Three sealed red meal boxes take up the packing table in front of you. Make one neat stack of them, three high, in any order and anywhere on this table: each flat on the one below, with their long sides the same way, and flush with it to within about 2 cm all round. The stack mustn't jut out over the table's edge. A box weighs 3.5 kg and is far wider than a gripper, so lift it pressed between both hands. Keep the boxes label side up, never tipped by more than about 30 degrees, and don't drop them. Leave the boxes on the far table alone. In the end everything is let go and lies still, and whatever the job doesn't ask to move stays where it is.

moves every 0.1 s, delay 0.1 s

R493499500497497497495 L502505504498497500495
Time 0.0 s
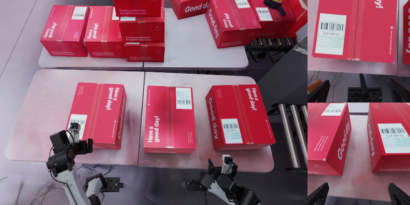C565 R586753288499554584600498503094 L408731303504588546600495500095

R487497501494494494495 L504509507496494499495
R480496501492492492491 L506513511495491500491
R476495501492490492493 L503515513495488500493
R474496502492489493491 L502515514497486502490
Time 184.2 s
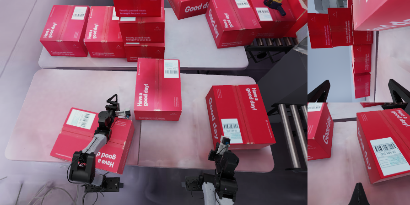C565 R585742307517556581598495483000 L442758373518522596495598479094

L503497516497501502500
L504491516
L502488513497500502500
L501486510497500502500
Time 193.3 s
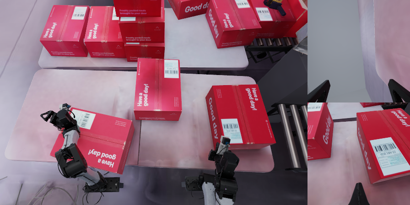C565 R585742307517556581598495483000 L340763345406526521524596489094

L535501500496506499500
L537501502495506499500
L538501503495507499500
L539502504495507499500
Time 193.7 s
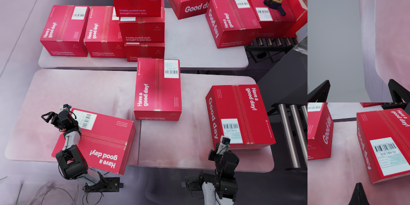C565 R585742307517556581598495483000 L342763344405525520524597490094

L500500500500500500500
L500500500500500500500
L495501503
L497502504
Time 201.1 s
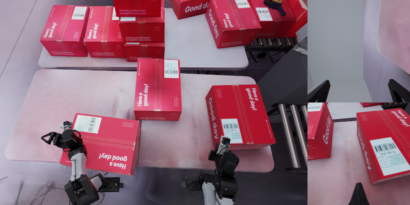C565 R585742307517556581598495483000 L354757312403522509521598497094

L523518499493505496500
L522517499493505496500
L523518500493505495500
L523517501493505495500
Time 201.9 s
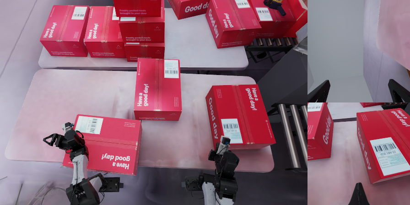C565 R585742307517556581598495483000 L357757309403522506522598497094

L523517502494506496500
L523516502494506496500
L522517502494506496500
L522516502495506496500
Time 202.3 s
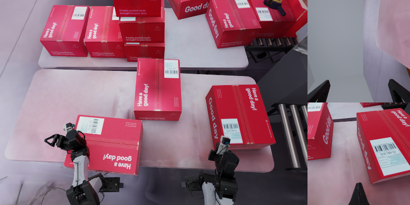C565 R585742307517556581598495483000 L359757308403522505522598497094

L521516502495506496500
L521515502495507496500
L519515503495507496500
L518516504495507497500
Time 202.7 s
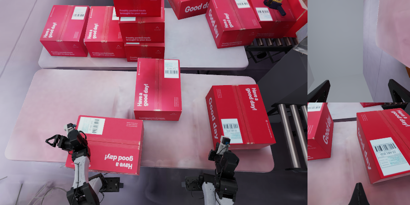C565 R585742307517556581598495483000 L361757308403522505522597498094

L516516504495507497500
L516516505495507497500
L516516505494508496500
L516516505494508496500
L515516505494508496500
L515516505494508497500
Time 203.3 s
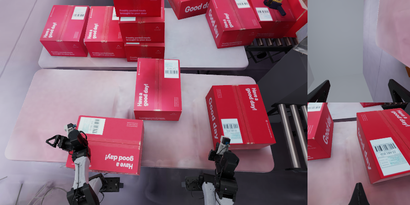C565 R585742307517556581598495483000 L361757307403522504522598498094

L515516505494507497500
L509516506495507497500
L502515506495506497500
L496515506495505497500
L490514505495504497500
L486511504497503498500
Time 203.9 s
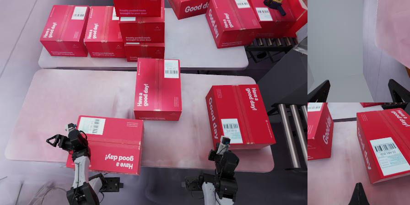C565 R585742307517556581598495483000 L361757308403523505523597496094

L483510502497502498500
L482508502497502499500
L481507502496502499500
L488499516499503501500
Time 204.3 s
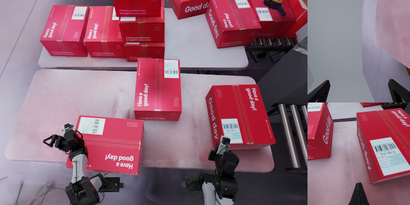C565 R585742307517556581598495483000 L355761307403525502525597494094

L494493530501504502500
L499491541503504502500
L503492543503503502500
L505494540503501502500
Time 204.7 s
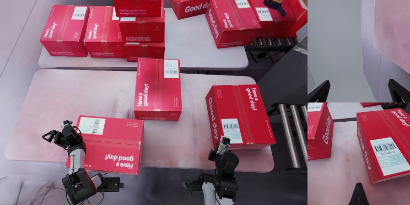C565 R585742307517556581598495483000 L352761316403525504525596492094

L506497537502500502500
L509499525502501501500
L511500514501501500500
L513500505500502500500
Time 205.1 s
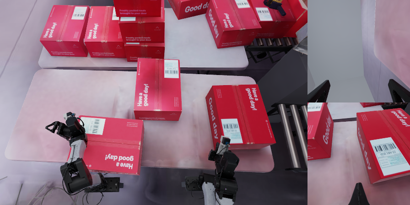C565 R585742307517556581598495483000 L354761327403524507524597493094

L513500504500503500500
L514500505500504499500
L515501504499504499500
L514500503499503499500
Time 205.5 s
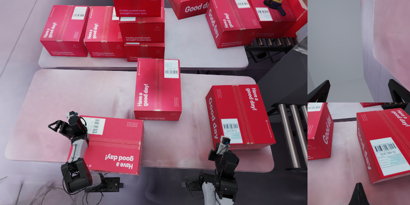C565 R585742307517556581598495483000 L357761329404525509524597492094

L513498501
L512497500500502500500
L514497502500503500500
L517497503499504500500
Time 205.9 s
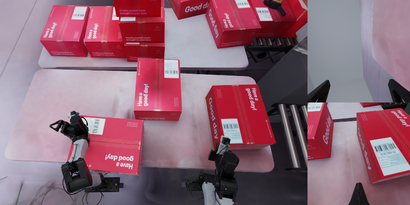C565 R585742307517556581598495483000 L358762330404525509525597492094

L519498504499505500500
L521498506499506499500
L523498507499507499500
L525498508498507499500
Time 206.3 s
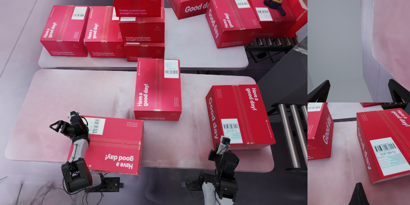C565 R585742307517556581598495483000 L358762329403525508524597494094

L527498509498508499500
L529499511497509499500
L530499512497511498500
L531499513497511498500
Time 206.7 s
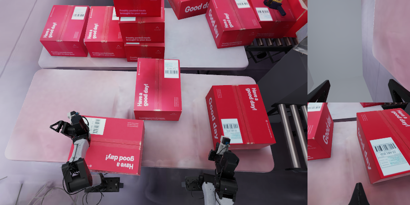C565 R585742307517556581598495483000 L359761329403524506524597495094

L531500513497511498500
L531500512498511498500
L531501513498512498500
L531501513498512498500
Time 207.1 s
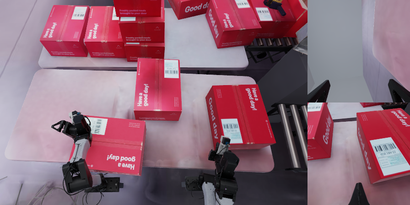C565 R585742307517556581598495483000 L362761329403523506523597495094

L531501513497512497500
L531502513497512497500
L531502512497512497500
L531502513497512497500
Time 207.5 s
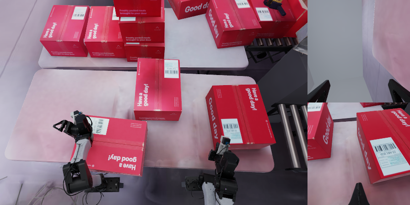C565 R585742307517556581598495483000 L364760329403523507523597496094

L532502513497512497500
L532503513497512497500
L532503513497512497500
L532503513496512497500
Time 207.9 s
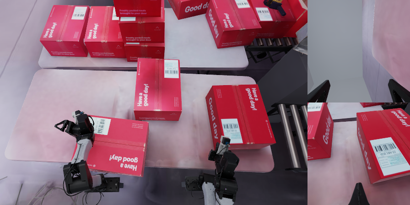C565 R585742307517556581598495483000 L366760330403523508523597496094

L532503513496513497500
L532504513496513497500
L531504513496513497500
L531504513496513496500
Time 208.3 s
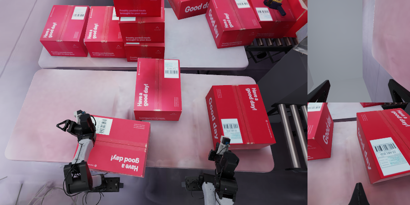C565 R585742307517556581598495483000 L369760330403523509522597497094

L532505513496513496500
L533505513496513496500
L533505514496514496500
L532506513495514496500
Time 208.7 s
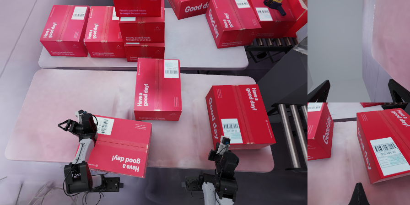C565 R585742307517556581598495483000 L371759331403523509522597498094

L532506513495514496500
L532506513495514496500
L533507513495514495500
L533507513495514495500
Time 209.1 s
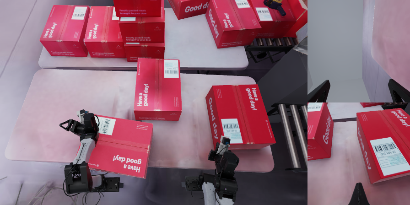C565 R585742307517556581598495483000 L373759331403522510522597498094

L533507513494514495500
L533508512494514495500
L533508512494513495500
L533508511494513496500
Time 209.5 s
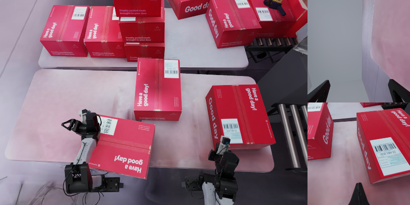C565 R585742307517556581598495483000 L376759332403523512523597498094

L532509511494513495500
L529509510494512496500
L526510508494512496500
L525509508494512496500
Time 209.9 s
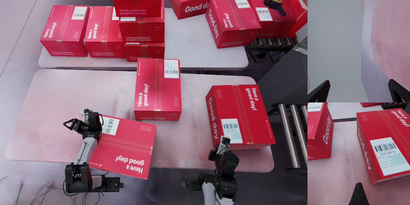C565 R585742307517556581598495483000 L379759332404524514524597499094

L524510508494512496500
L524510508494512496500
L524510508493512496500
L524510508494512496500
L524509508494512496500
L526510508494512496500
L529510509494512496500
L531510509494512496500
L533510509494513496500
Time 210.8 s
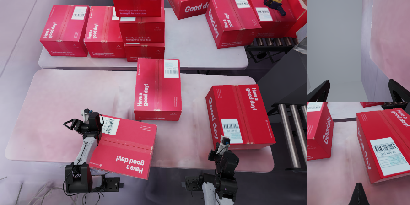C565 R585742307517556581598495483000 L379759332404524514524597499094

L533511509493512496500
L532511508493512495500
L532512508493512495500
L531513507492511495500
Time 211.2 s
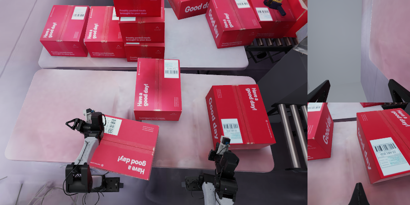C565 R585742307517556581598495483000 L382758333404524516524597499094

L530513506492511496500
L530514506492511496500
L530514505492511496500
L531514506492511495500
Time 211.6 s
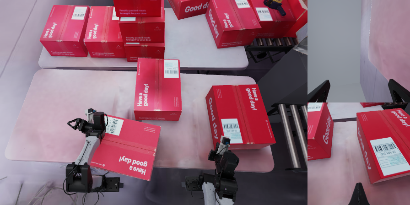C565 R585742307517556581598495483000 L385758333405524517525597500094

L531514506492511495500
L531515505492511495500
L520517499493506496500
L518517498492505496500
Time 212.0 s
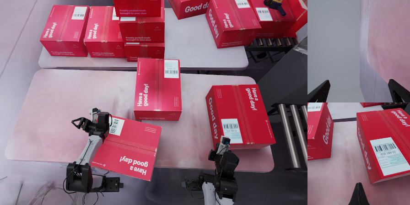C565 R585742307517556581598495483000 L390758335406526522526597499094

L521517499491506496500
L523518499491507495500
L526518500491508495500
L528519501491509494500
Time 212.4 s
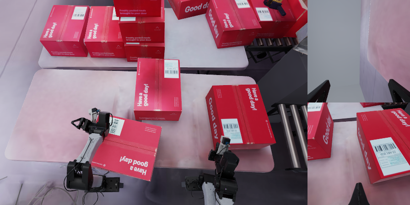C565 R585742307517556581598495483000 L390757334405525518525597500094

L531519501492510494500
L533519502491511493500
L533520502491511493500
L532520501491510493500
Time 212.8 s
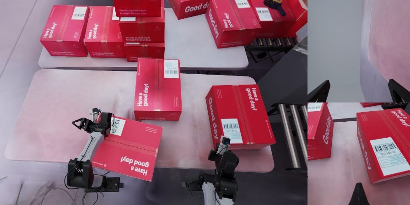C565 R585742307517556581598495483000 L392757334404524518524597501094

L529520501491510493500
L527521501491510492500
L525521501490510492500
L525521501490510492500
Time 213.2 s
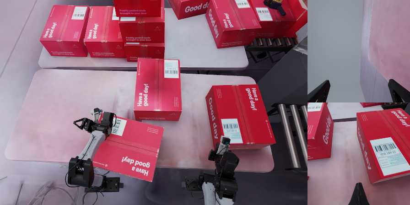C565 R585742307517556581598495483000 L393757334404523518523597502094

L525521501490510492500
L525521501490510492500
L525521501490510492500
L525521502490510492500
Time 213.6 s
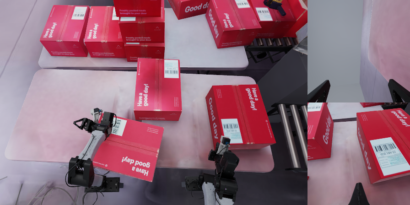C565 R585742307517556581598495483000 L393757334404523518523597502094

L526521504489511492500
L528521506489512491500
L529520508489514491500
L531520509489514491500
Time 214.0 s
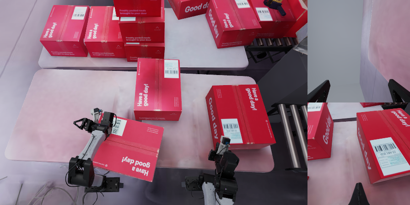C565 R585742307517556581598495483000 L393757334404523518523597502094

L531520511489515491500
L531519511489515491500
L531519510490515491500
L532518510491514491500
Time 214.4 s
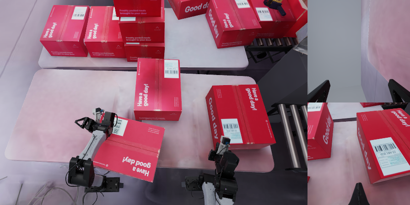C565 R585742307517556581598495483000 L395757335405524520524597497094

L533517508492513491500
L534518506492512491500
L534518505493511491500
L534517503493510491500
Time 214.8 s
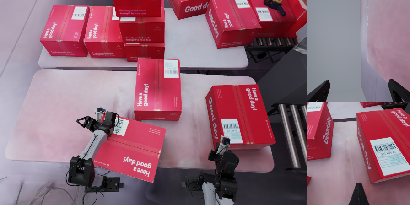C565 R585742307517556581598495483000 L397757336406525523525597496094

L533517501493510491500
L533518499493509491500
L533517498493509491500
L532517497492508492500
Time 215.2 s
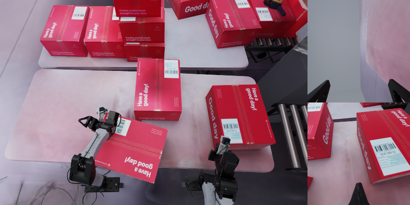C565 R585742307517556581598495483000 L400757337406525524526597497094

L532517496492508492500
L532518496491508492500
L532518495491508491500
L532518495491508491500
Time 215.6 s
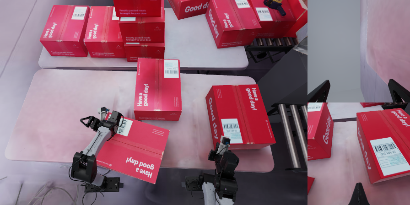C565 R585742307517556581598495483000 L402757337406525524525597498094

L532518494491507491500
L532518493491507491500
L532518493491507492500
L532518492491506492500
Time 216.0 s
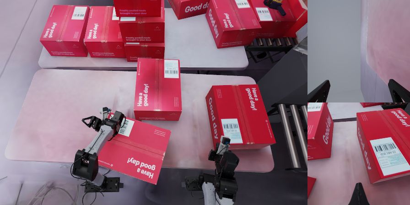C565 R585742307517556581598495483000 L405757337406524525524597498094

L532518492490506491500
L532518491490506491500
L531518490491506491500
L531518490491505491500
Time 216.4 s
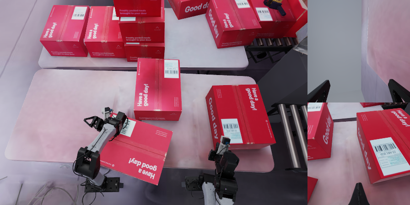C565 R585742307517556581598495483000 L408756337406523527523597499094

L531518490490505491500
L531518489490504491500
L531518489490504491500
L531518488490504491500
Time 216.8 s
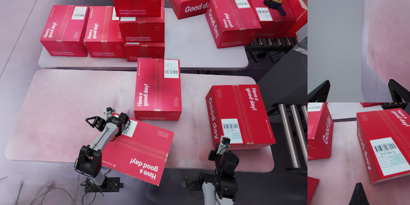C565 R585742307517556581598495483000 L410756337406522528522597499094

L530517487490504491500
L530517487490503491500
L528518487490503491500
L525517487490503492500
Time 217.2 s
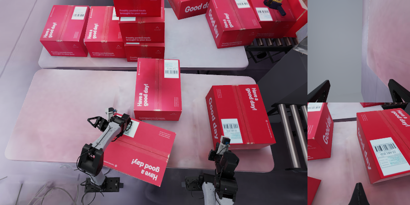C565 R585742307517556581598495483000 L413756337407521530522598499094

L523518486490502491500
L522518487489502491500
L522518487489502492500
L522518487489503492500
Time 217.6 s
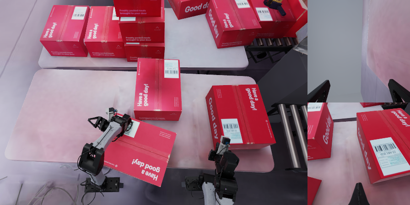C565 R585742307517556581598495483000 L413756337407521530522597500094

L522518487489503492500
L522518487489503492500
R486508504495496504500 L517518490489503492500
R473515507490492507500 L512517493489504493500
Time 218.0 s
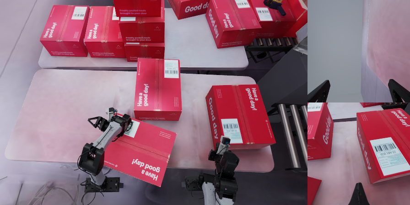C565 R585742307517556581598496483000 L413756337407521530522597500094

R475515507490493507500 L512517493489504493500
R477516503488497507500 L507515495491503494500
R477514498489499508500 L501514496491503495500
R467514494488496508500 L496511497492502497500
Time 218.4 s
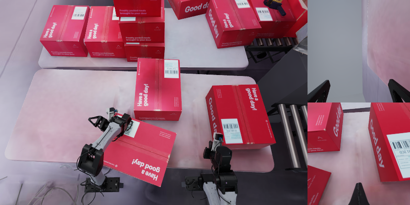C565 R575748310503565576600501495000 L413756338407522531522597496094

R467514492488497507500 L491507498493502499500
R469513489488499505500 L488500499493501501500
R471513487489500504500 L486495499494500502500
R473511484490500502500 L487487499495500503500
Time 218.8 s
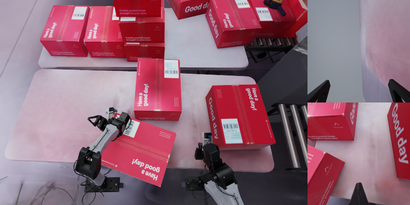C565 R561753309489574566599508507000 L412757339408525531524597493094

R474510483491501500500 L491481497495501504500
R476509481493500499500 L493474496495501503500
R477508481494501498500 L494470495496500503500
R480507479496501497500 L493469496497499502500
